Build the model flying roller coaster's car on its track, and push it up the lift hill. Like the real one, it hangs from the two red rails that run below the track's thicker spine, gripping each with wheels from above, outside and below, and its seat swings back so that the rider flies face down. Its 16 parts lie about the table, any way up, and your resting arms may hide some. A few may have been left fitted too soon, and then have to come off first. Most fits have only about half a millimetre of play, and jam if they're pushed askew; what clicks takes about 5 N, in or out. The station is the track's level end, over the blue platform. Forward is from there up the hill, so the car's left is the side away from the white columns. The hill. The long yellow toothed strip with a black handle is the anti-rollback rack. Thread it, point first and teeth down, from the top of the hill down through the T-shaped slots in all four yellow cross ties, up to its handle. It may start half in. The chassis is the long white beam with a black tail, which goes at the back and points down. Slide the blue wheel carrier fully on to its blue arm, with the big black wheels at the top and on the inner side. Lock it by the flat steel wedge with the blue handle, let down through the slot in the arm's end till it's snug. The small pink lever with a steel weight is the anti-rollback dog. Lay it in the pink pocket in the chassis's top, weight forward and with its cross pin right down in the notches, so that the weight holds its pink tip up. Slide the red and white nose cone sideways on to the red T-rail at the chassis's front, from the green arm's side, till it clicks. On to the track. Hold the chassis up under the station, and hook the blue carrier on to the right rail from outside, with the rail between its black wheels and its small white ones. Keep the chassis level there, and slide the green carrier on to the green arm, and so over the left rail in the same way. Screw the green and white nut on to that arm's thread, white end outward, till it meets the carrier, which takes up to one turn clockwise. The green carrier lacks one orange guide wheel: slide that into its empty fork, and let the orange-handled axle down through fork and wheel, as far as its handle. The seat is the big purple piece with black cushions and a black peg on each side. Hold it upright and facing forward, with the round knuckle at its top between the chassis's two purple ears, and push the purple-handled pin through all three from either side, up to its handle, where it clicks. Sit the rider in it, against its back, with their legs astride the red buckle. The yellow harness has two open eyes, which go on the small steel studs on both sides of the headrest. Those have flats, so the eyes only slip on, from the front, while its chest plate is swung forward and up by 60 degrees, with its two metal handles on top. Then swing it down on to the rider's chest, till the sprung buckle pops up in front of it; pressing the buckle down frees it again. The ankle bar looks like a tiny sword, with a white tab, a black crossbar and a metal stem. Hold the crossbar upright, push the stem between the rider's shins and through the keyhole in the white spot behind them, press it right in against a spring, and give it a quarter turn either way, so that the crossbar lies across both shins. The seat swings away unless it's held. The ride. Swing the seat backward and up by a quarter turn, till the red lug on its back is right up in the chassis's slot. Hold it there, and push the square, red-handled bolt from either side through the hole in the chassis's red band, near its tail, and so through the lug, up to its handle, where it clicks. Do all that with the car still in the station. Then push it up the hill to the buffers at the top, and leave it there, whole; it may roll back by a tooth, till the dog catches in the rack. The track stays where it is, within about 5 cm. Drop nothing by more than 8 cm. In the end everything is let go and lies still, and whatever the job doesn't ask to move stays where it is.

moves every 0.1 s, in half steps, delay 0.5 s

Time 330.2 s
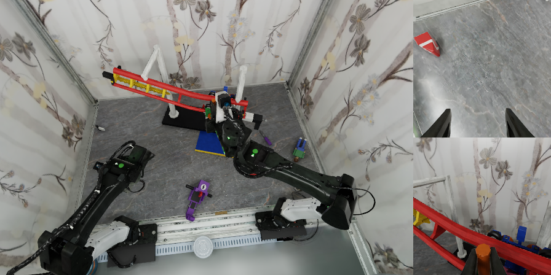C560 R501643364472501596596502528014 L407709320452584525528488595058

R498506500 L439540465488480499500
R498506500 L458532472488488499500
R498504500 L468528477490492499500
R498504500 L472524477490492499500
R498504500 L472524473490490499500
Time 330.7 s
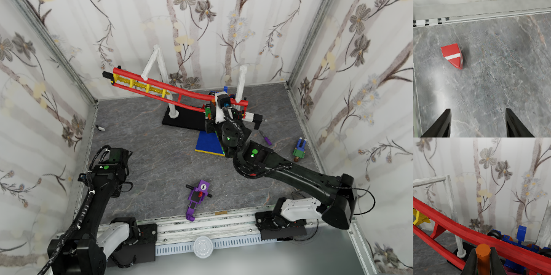C560 R501643363472501596596502528014 L392716314451586510505492600058

R498504500 L476522474490492499500
R498504500 L484520477492494499500
R498504500 L488518477492494499500
R498504500 L490516477490496499500
R498504500 L490516477490496497500
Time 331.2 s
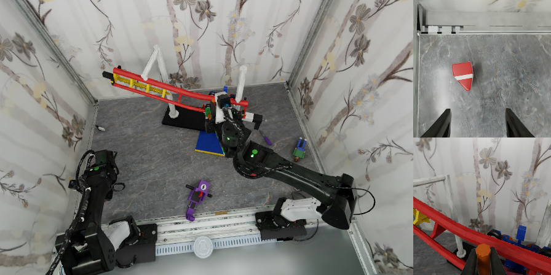C560 R501643363472501596596502528014 L383721311450587501493495600058

L490516475490494497500
L492516477490496497500
L500514480492498497500
L506512480492500497500
L508510481492500497500
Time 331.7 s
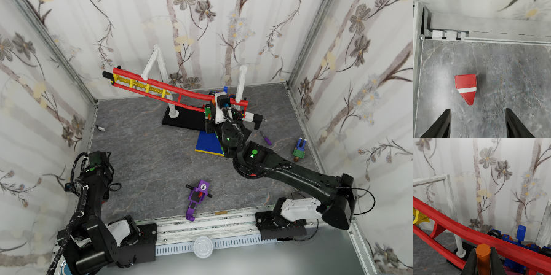C560 R501643363473501596596501527014 L379723310450587498488495599058

L508508479492500497500
L508508479492500497500
L508508479490500497500
L508508479490500497500
L508508479490500499500
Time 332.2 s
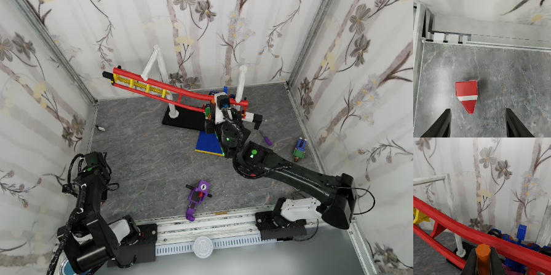C560 R501644363473502596596501527014 L377724309450587497486495599058

L508508479492500499500
L508508479492500499500
L508508479492500499500
L508506479492500499500
L508506481492502499500
L508504483492500499500
L505502484494500499500
L505502484494500499500
L506502482494500499500
L505502484494500499500
L505502484494500499500
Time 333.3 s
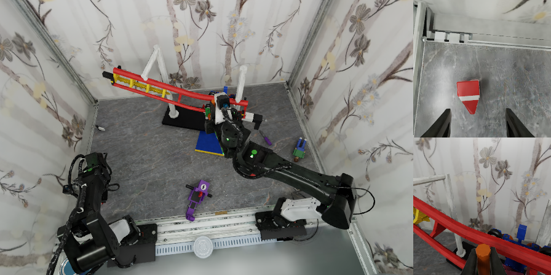C560 R501644363473502596596501527014 L377725309451587496486496599058

L505502484494500499500
L505502484494500499500
L505502484494500499500
L505502484494500499500
L505500486
L503500490
L501500494
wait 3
R498500498500500500508
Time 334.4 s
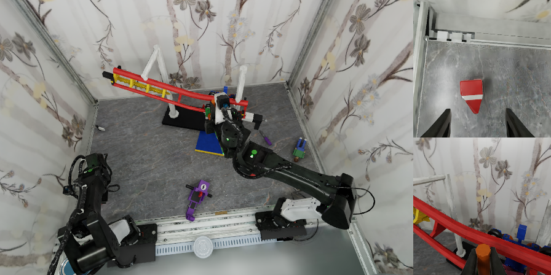C560 R501644363473502596596501527014 L378725307451587495486498599058

R498500496
R496502496
R496502496
R498506496
R500508498
R500510498
R502508500
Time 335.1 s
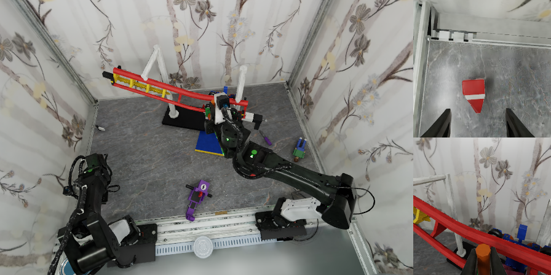C560 R501644363472502596596501528014 L378725307451587495486498599058

R502506500
R502506500
R502508500
R502512500
R502516500
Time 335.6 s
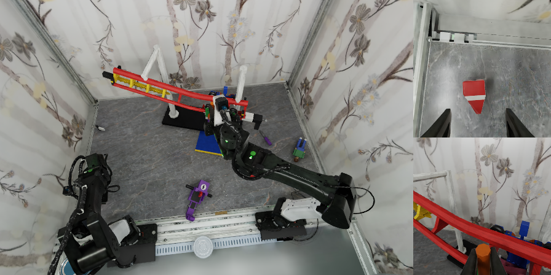C560 R500646362472502596596500528014 L377725307451587494485498599058

R502522500
R502526500
R502530500
R504526502
R504530502497502494500
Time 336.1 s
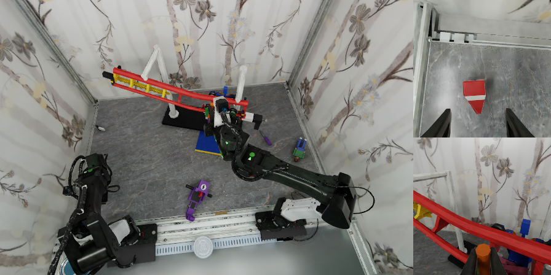C560 R500647362472501596596502528014 L377725307451587494485498599058

R504530502497502494500
R504530502495502492500
R504530502493502489500
R502530502493502487500
R502530502493502487500
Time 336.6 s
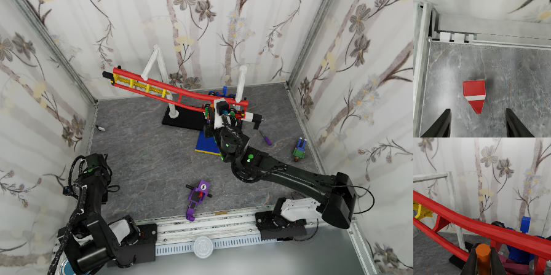C560 R500648362472498596596504528014 L377725307451587494485498599058

R504530502493502487500
R504530502493502487500
R504530502493502487500
R502530502493502487500
R504530502493502487500
R504530502493502489500
R502530502493502489500
R502530502493502489500
R502530502493502487500
R504530502493502489500
R504530502493502489500
R502530502493502489500
R502530502493502489500
R502530502493502489500
R502530502493502489500
R502530502493502489500
R502528502493502489500
R500500500500500500500
R500500500
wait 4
R500504500498500496500
R498504500499500492500
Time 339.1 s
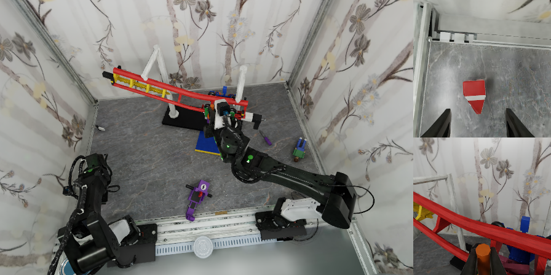C560 R500648362472497596596505528014 L377725307451587494485498599059

R498504500497500490500
R498504498497500486500
R498504498497500488500
R498506498497500488500
R498498498
R498492498
R498496498
R500502498
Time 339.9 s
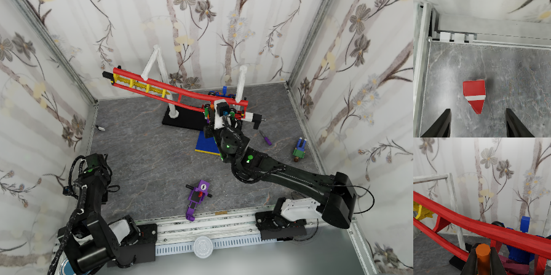C560 R500649362472499596596503528014 L377725307451587494485498599059

R500506498
R498508498
R498508498
R498508500
R498508500
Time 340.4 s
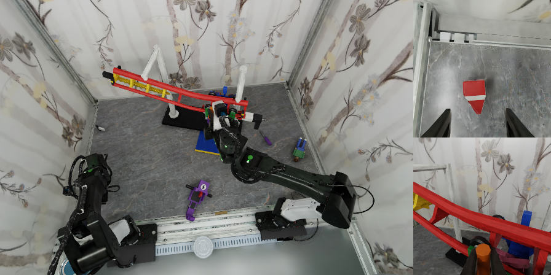C560 R500652362472501596596499528015 L377725307451587494485498599059

R498508500
R498508500
R498508500
R498508500
R498508500
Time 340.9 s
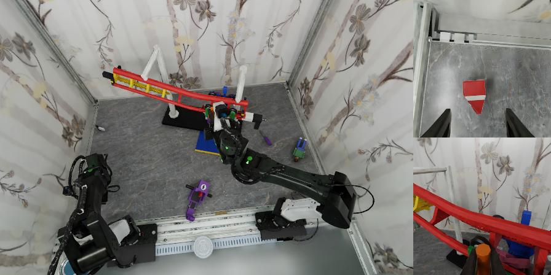C560 R500652362472499596596501528015 L377725307451587494485498599059

R498508500
R498508500
R498508500
R498508500
R498506500498500498517 L492520497498494500500
R498506500498500498517 L483538492498486500500
R498498500502500502510 L485536493498486500500
R505488486 L480526500504490502500
R510490475501502506500 L481512510508496505500
R513490467501502506500 L479512510508498505500
R512486475501502508500 L485510507506500505500
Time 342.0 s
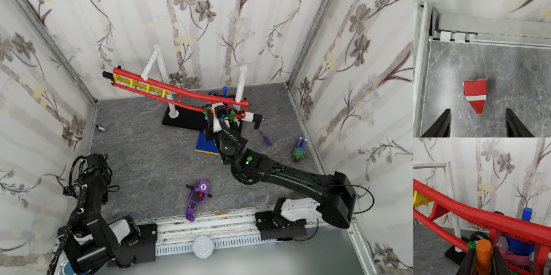C560 R499654362471502596596497529030 L378728306452587491484502599059

R516470479505502512500 L485508507
R512466479505502514500 L487508507
R514450477508502521500 L487506507
R516430477512502527500 L487508507
R518426479511502529500 L487508507
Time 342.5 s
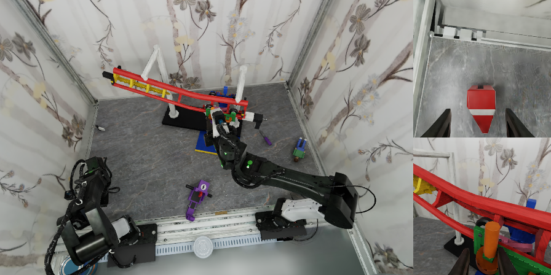C560 R500657358472504596596493529030 L375733304453587488479501598059

R518428479511502529500 L488508505
R516432483511502529500 L490506505
R513434487511502529500 L492502505
R511434493510502529500 L491500507
R510432495510502529500 L493500505
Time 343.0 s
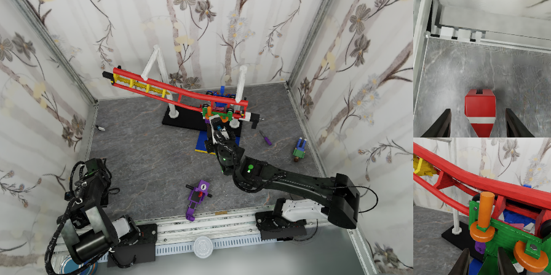C560 R500662355472509596595488529030 L375734304452587489479500598059

R510430495511502529500 L493500505
R508428495511502531500 L493500505
R508426495511500531500 L493500505
R508426497511500531500 L494500503
R508426497511500531500 L494500503
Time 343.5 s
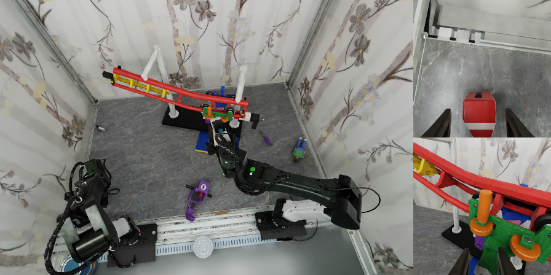C560 R501662353472509596595487529030 L374735304452587489479500598059

R508426497511500531500 L496500504
R508426497511500531500 L495500506
R508426497511500531500 L495498506
R508426497511500531500 L496498504
R508426497511500531500 L495498506
R506430497511500531500 L495498506
R502438498510500527500 L495498506
R498452500508500521500 L496500504
R498466500507500515500 L495498506
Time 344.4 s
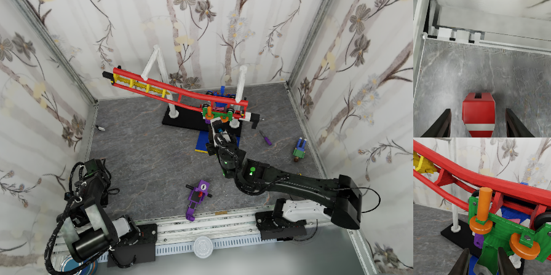C560 R502662353473509596595487529030 L374735304452587490479500598059

R498470500505500514500 L496498504
R498472500505500512500 L496498504
R498474500505500512500 L496500504
R498474500505500512500 L496500504
R498474500505500510500 L496500504
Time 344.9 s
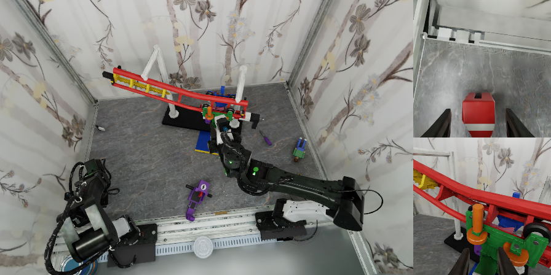C560 R503657352472504596596493528030 L374735305452587490479500598059

R498474500505500510500 L496500504
R498474500505500510500 L496500504
R498474500505500510500 L496500502
R498476500503500510500
R498476500503500510500
R498478500503500510500
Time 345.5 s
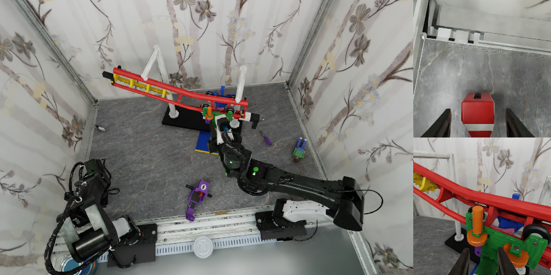C560 R503656352472504596596494528030 L374735305452587490479500598059

R498480500503500508500
R498482500503500508500
R498482500503500508500
R514484477489510507500 L500500500500500500460
R532488455475518506500 L500500500500500500460
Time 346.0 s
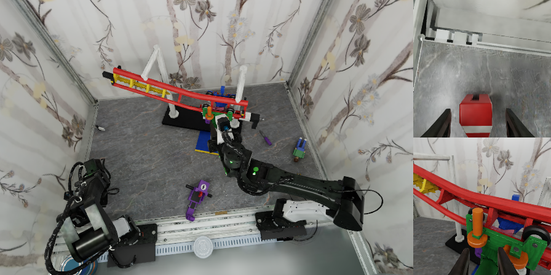C560 R503656352472503596596495528030 L373735305451587490480499598059

R553500440463526505500 L500482500500500500476
R575520442458532502500 L502466500500500498486
R569540464466530495500 L500464500500500500485
R573568474467526491507 L497454506502500500485
R578580477467522489507 L497454506
R583574473466518495500 L497450506
